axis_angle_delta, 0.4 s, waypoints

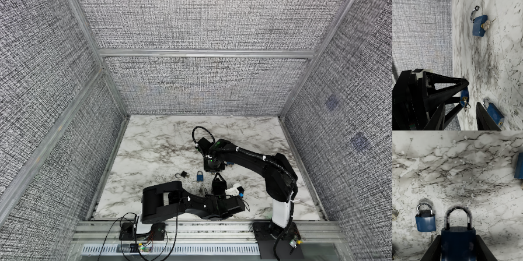R 278 -25 82, 14 0 -99, 0 -100 0, 38. L 221 -46 101, 96 -4 -26, -26 -1 -96, 37. Camera -119 68 887, 64 -1 -77, 0 -100 1

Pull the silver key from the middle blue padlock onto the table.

right position: 0.2 -0.6 -0.1; rotation: -0.94 -0.33 -0.01 1.7; gripper: 0.0
left position: 0.2 1.3 -0.8; rotation: 0.86 0.00 0.50 2.8; gripper: 3.8
